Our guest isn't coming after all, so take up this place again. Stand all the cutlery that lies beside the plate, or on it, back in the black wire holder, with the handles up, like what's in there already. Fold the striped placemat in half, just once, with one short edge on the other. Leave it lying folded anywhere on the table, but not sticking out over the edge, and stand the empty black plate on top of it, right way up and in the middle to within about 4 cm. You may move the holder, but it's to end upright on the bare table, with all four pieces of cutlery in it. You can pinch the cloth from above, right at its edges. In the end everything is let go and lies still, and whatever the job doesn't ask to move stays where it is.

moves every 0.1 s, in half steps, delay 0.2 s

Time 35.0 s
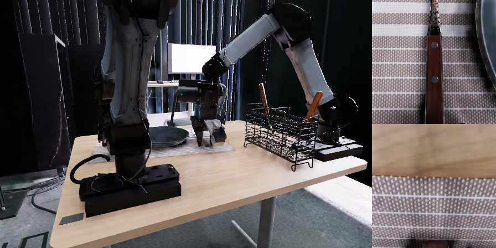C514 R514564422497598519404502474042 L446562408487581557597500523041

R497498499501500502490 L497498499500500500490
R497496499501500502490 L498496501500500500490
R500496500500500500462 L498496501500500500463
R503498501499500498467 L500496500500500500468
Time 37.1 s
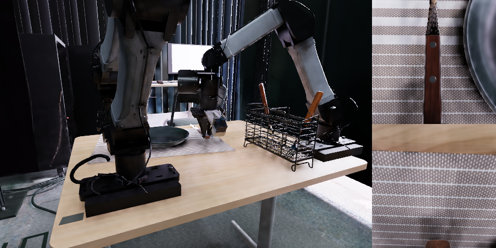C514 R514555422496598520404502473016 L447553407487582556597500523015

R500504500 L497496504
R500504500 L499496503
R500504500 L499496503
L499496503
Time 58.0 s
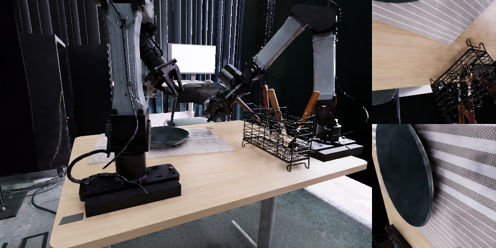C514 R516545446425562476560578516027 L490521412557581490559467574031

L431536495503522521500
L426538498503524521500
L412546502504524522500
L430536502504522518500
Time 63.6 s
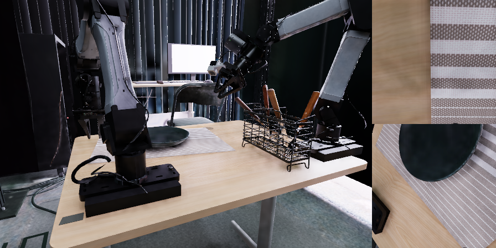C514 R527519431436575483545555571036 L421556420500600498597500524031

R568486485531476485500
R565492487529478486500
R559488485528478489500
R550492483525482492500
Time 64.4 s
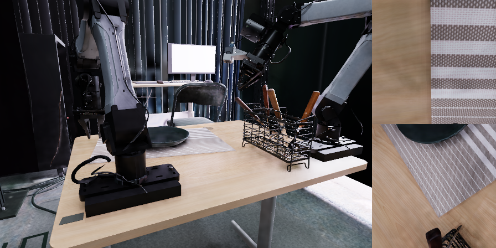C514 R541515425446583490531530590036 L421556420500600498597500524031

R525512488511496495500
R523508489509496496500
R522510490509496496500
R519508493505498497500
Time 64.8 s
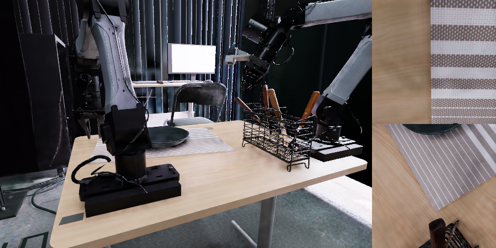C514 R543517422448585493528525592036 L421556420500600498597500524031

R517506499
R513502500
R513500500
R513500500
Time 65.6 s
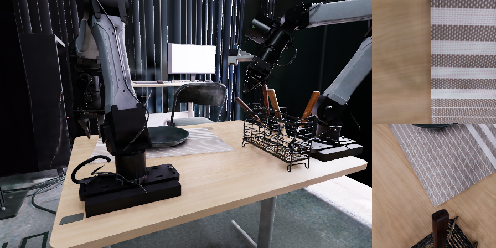C514 R545518421448585494527524593036 L421556420500600498597500524031

R503504501
hold
hold
hold
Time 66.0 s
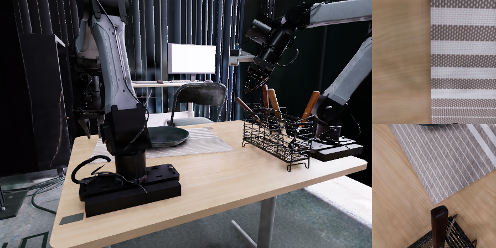C514 R546518421449586493527523593036 L421556420500600498597500524031

R491516500
R482534500
R474542501
R467540500
R462530500
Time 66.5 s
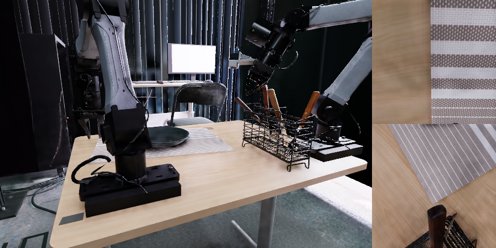C514 R546523421451587493528523593036 L421556420500600498597500524031

R462526500501502506500
R467514500501502506500
R476506500
R483498501500502504464
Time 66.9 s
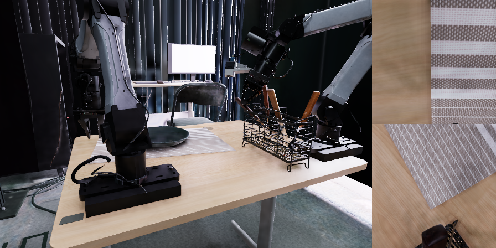C514 R543528421451587493527522594036 L421556420500600498597500524031

R487498500499502503464
R489500501499502503486
R489500501499502503487
R491500500499502503487
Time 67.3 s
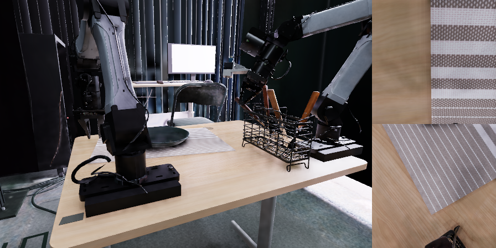C514 R542528421450586494527522594015 L421556420500600498597500524031

R491500500499502503487
R496480502498498514490
R504458503498494528490
R510438502499486540490
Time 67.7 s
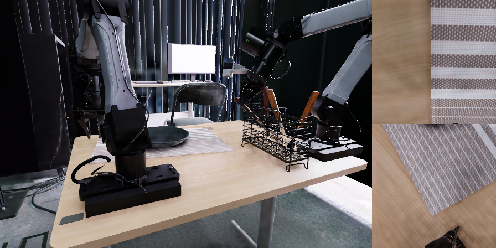C514 R541528421449586494527523594015 L421556420500600498597500524031

R513422498500480551490
R511420490503472554490
R515430480504466551490
R516440468509460547490
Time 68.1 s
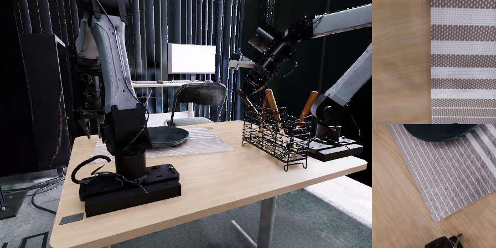C514 R543519423433574492519527594015 L421556420500600498597500524031

R515444462511456546490
R514448456515452541490
R515454453519450540490
R515462447522448536490
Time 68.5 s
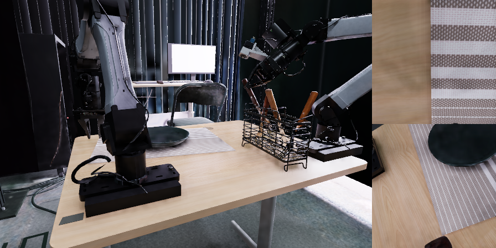C514 R546513420421559483499526597015 L421556420500600498597500524031

R516468444524448533490
R516476444526450527490
R515480448527454525490
R514488456525460519490
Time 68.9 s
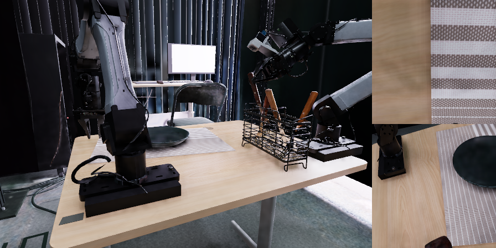C514 R547508414418549472475514596015 L421556420500600498597500524031

R514492460521466517490
R513494467519472513490
R514496469517474512490
R513498472516476510490
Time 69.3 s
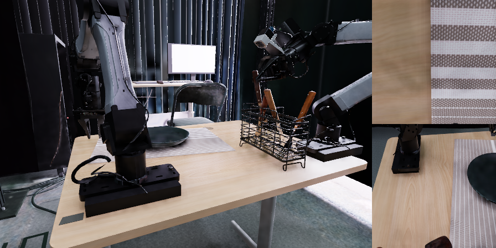C514 R548508409420547464460503592015 L421556420500600498597500524031

R513500472516478510490
R513498476513480509490
R511496481511486508490
R508496489507490506490
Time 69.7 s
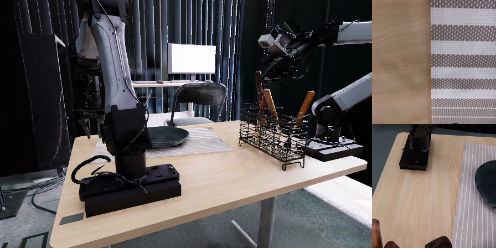C514 R549509406422548460452496588015 L421556420500600498597500524031

R509494491505492506490
R508494494504494505490
R508494494503494505490
R506496493502496504490
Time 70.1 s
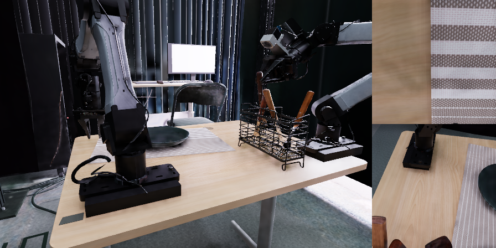C514 R550509405422548459450493587015 L421556420500600498597500524031

R504496494
R503498496
hold
hold
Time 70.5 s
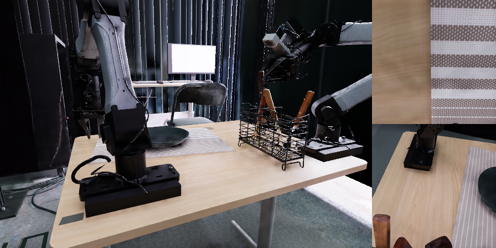C514 R550508404422547459449491586015 L421556420500600498597500524031

hold
hold
hold
hold
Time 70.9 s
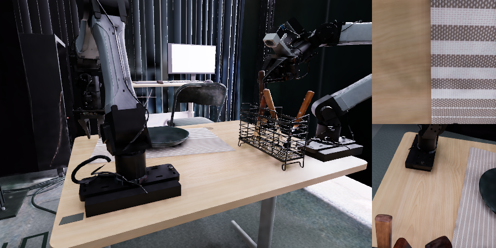C514 R550508404422547458448491585015 L421556420500600498597500524031

R504510505494500501490
R509520509487500502490
R512528512486500502490
R510524506488498503490
R506520499494494505490
R502518495498494505490
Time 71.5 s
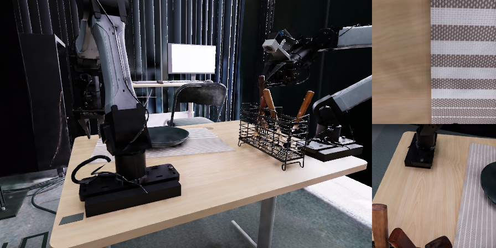C514 R552513406422545457451498587015 L421556420500600498597500524031

R499510498500496504490
hold
hold
hold
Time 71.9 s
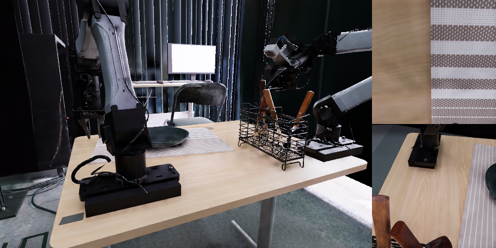C514 R552514406422543454449498586015 L421556420500600498597500524031

R498504501500500500515
R498504501500500500515
R498502501500500500513
hold
hold
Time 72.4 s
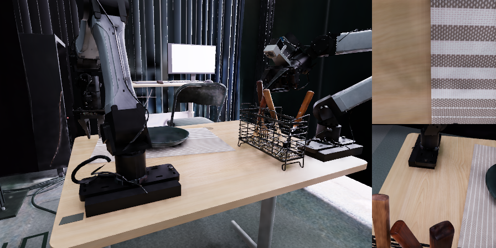C514 R552515406422543454448497586028 L421556420500600498597500524031

hold
R503500501
R504498505
R524484513
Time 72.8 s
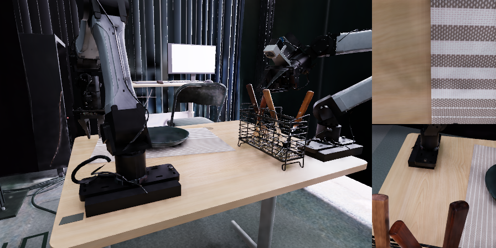C514 R552515406422542454448497586028 L421556420500600498597500524031

R543470521
R540460532493504494500
R532464529484504490500
R509490524472508482500
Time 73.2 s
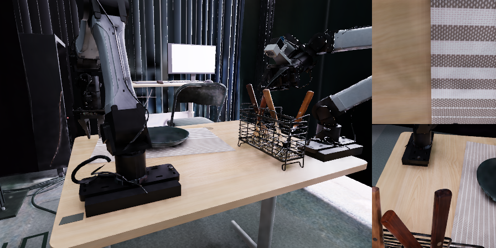C514 R555511413419543460454496589028 L421556420500600498597500524031

R490508527466514479500
R472518529464520480500
R459518539464528480500
R447524547464532480500
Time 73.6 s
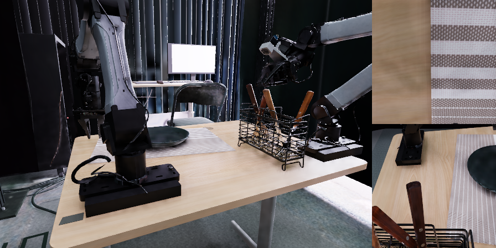C514 R554512419421545459461514591028 L421556420500600498597500524031

R441534552463534478500
R434538556462536476500
R431538559465538477500
R446526545476530482500
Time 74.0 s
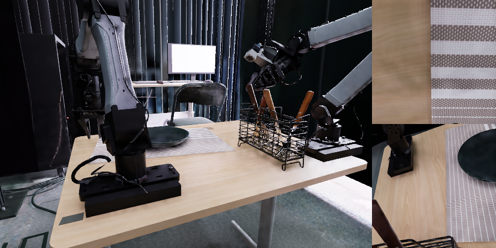C514 R546517425420546461476536590028 L421556420500600498597500524031

R446524545477530484500
R442530545475530481500
R453526536482524484500
R451524537479526483500
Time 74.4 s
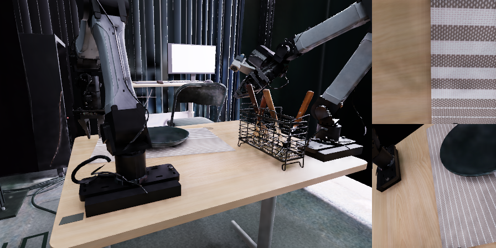C514 R538524432420549464493552585028 L421556420500600498597500524031

R445514542480528485500
R436520543474532482500
R436524543470534479500
R441520539471538481500
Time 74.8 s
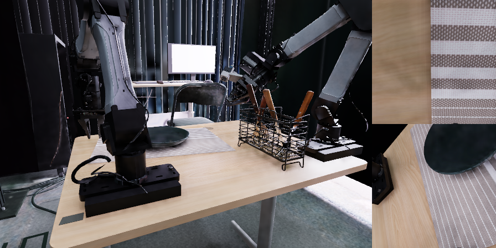C514 R531531436422553465509564577028 L421556420500600498597500524031

R442518536469538481500
R444518531469538481500
R442520532469540481500
R443520529469540481500
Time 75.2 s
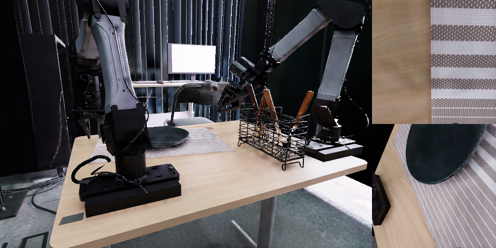C514 R525537439424556468528574561028 L421556420500600498597500524031

R443522529469540481500
R442526527467540482500
R443526525470540483500
R456516519479532488500
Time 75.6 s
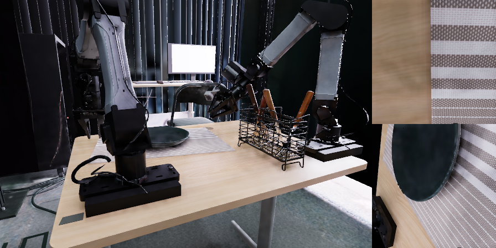C514 R518542441425559470546579541028 L421556420500600498597500524031

R459512515486526493500
R460510514492520497500
R460514514495518498500
R464512513496514497500
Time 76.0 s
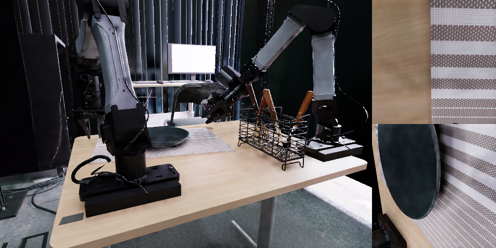C514 R514547442426561472556579525028 L421556420500600498597500524031

R468506511499512498500
R468504513502512499500
R469504510502510499500
R471508509502510499500
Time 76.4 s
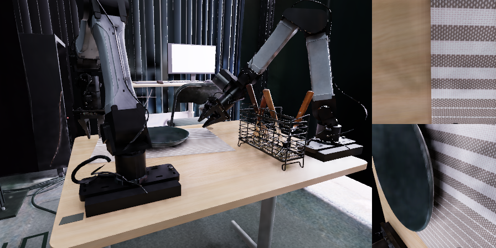C514 R511550442426561473559579519028 L421556420500600498597500524031

R472506511500510500500
R477502511503508501500
R478496510504506500500
R480492509505504502500
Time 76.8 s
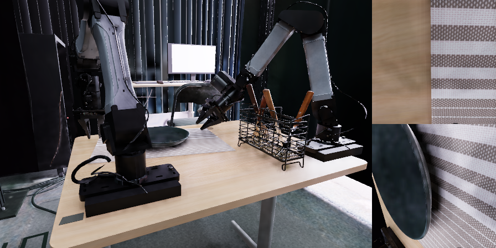C514 R509553442426562473560578515028 L421556420500600498597500524031

R482492509505504502500
R486496507505504502500
R486496507504504500500
R487496506504502500500
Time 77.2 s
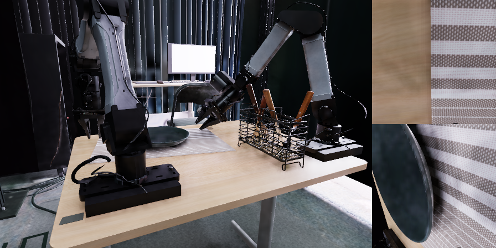C514 R509552442426562474560579515028 L421556420500600498597500524031

R492498506
R498500505
hold
hold
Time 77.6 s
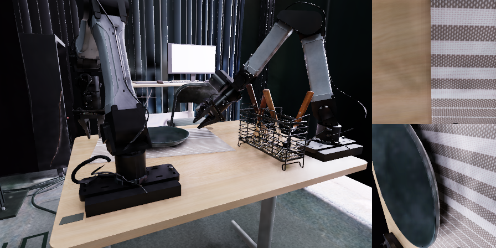C514 R507551443425562476560579516028 L421556420500600498597500524031

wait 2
R496504497
R491508495
R487510495
R484508494
R482506495
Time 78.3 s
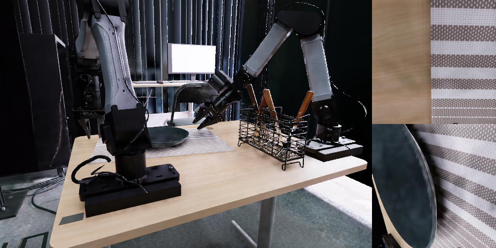C514 R506553443426563475561578516028 L421556420500600498597500524031

R480504496
R483502497
R483502497
R484502499
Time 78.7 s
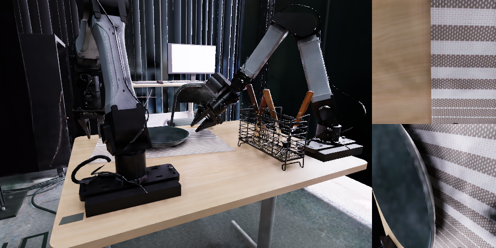C514 R504555442426563475561578516028 L421556420500600498597500524031

R481506498
R481506498
R480506496
R480506496
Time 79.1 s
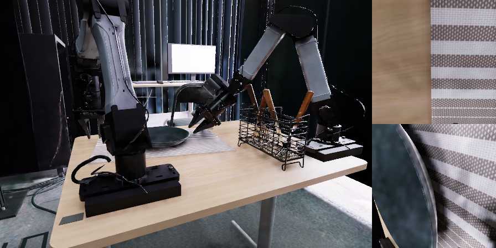C514 R502556441426563475561578516028 L421556420500600498597500524031

R486502498
R486502498
R486504498
R481506498
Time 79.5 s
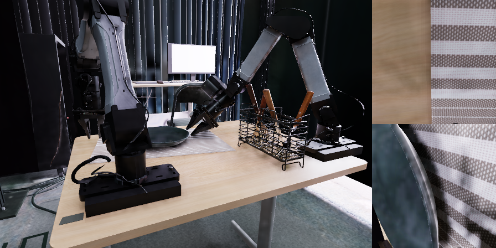C514 R500558441426563475561578516028 L421556420500600498597500524031

R482508495
R483506497 L502504504
R483506497 L504506505502500499500
R481506498 L507510506
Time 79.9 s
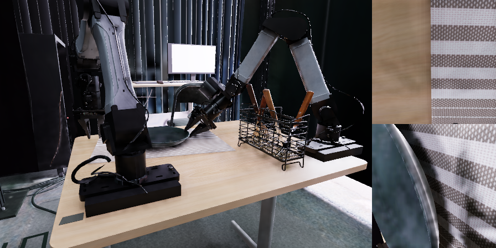C514 R498559440426563475561578516028 L421556420500600498597500524031

R486504498 L505510506
R490502498 L509516505
R494498501 L511520504502500499500
R496498500 L512524501
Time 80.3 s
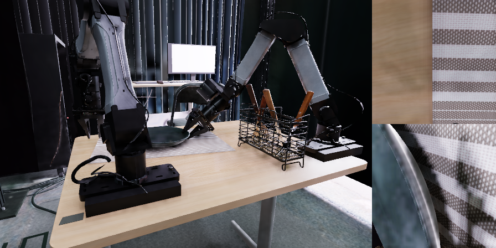C514 R496561440426563475561578516028 L420556421499600499597501525031

R496498500 L511526499
R496498500 L509528500
L509526500
L511528499
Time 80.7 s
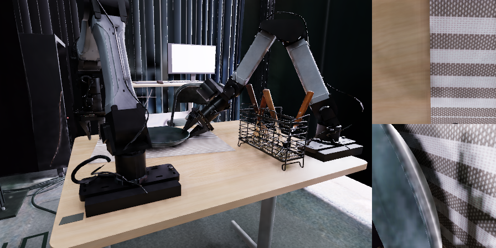C514 R496560440426563476561578516028 L421558422498600500597501525031

L510528498
L511528499
L510530498
L510530498
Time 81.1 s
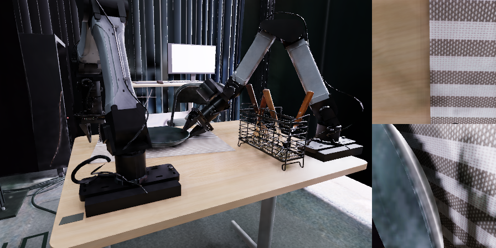C514 R496560440426562476560578516028 L421560422498600500597501525031

L510528498
L510528498
L510528498
L510530498
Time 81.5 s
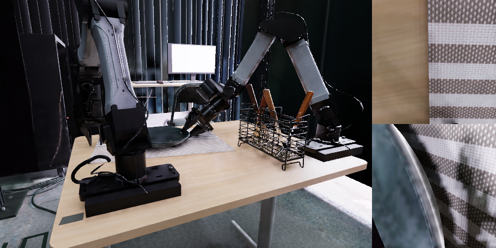C514 R495560440426562476560578516028 L421563422499600500597501525031

L511536495
L500500500500500500500
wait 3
L499506503
L499510503
L499510503
L500510500
R500500500500500500472 L500508500500500500468
R500500500500500500472 L500510500500500500468
R500500500500500500489 L499510498498500501488
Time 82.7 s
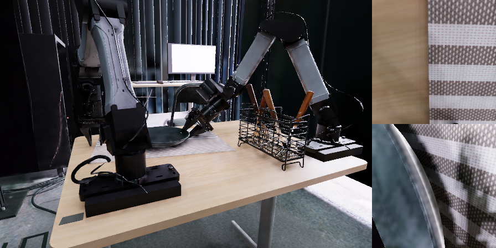C514 R495560440426562476560578516011 L421563422499600501597500525012

R497496499501498502495 L499510498498500501492
R497496499501498502494 L499510498498500501492
R497496499501498502494 L498508496498500501492
R497488499 L498502496
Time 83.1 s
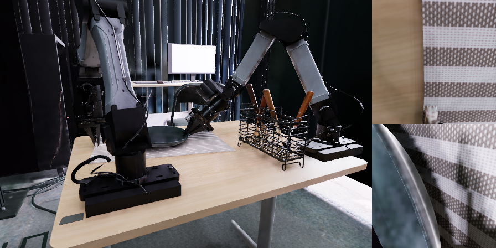C514 R496561440426563476561578515007 L421563422499600501597500525009

R497480499 L498494496
R497470499 L499492498
R497462499 L499488498
R497454499 L499488498
R497450499503498505494 L499486498
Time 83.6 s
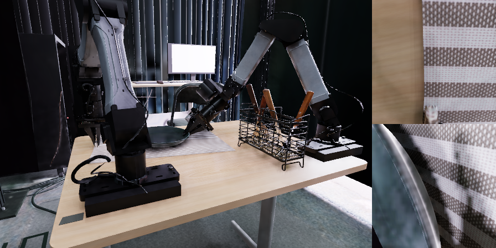C514 R496561440427564476562577515007 L421563422499600501597500525009

R497444499503498507494 L497484499
R496440500503498507494 L497482499
R492436502502498510494 L497480499
R490434502503498512494 L497480499
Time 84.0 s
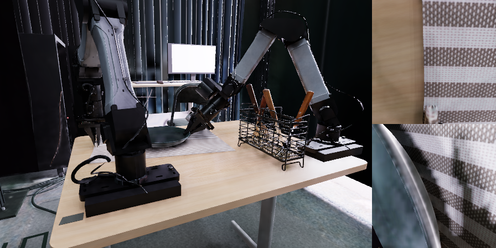C514 R497560439429566475564575514007 L421563422499600501597500525009

R487436502504498514494 L497480499
R486438502505498515494 L497480499
R484440503505498515494 L497480499
R482440504505498515494 L498480501
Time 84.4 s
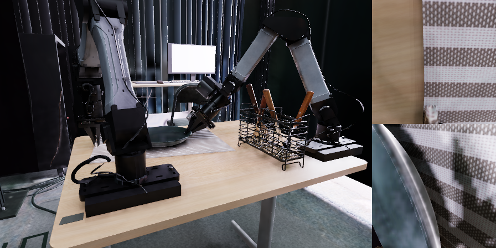C514 R498559439430567475566574514007 L421563422499600501597500525009

R482440504505498515494 L498482501
R482440504505498515494 L498486501
R482444504506498517494 L500488500
R478448506504498518494 L501490502
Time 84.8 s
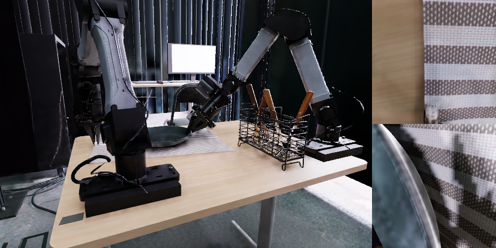C514 R498558439431568475567573514007 L421562422499600500597501525009

R480462505503498516494 L502492504
R484476503502498513494 L503498501
R489486501500498509494 L502500504
R493492499
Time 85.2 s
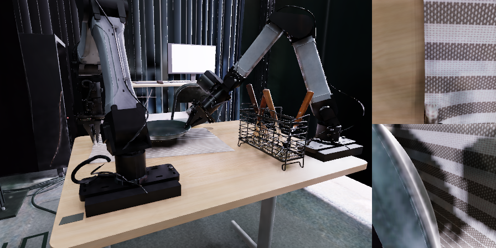C514 R496553440427565477563576515007 L420560422498600500597502525009

R495494498
R497496499
hold
hold
